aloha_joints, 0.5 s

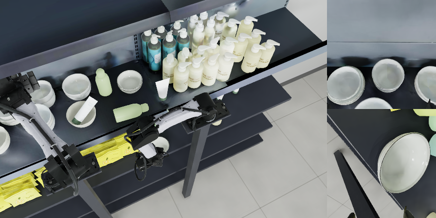R joints 87 188 82 2 25 31, 79 -96 -387, 41 -24 -88, 76 -45 47, 44. L joints 17 52 65 -48 16 10, 277 352 309, 84 -2 -54, -2 -100 2, 92. Camera -516 156 1116, 48 -23 -84, -43 -90 0
[0.300, 0.912, 1.131, -0.831, 0.280, 0.173, 1.00, 1.527, 3.280, 1.425, 0.036, 0.441, 0.537, 0.48]

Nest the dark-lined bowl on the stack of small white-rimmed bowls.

[0.300, 0.912, 1.131, -0.831, 0.280, 0.173, 1.00, 1.439, 3.462, 1.606, 0.070, 0.463, 0.433, 0.48]
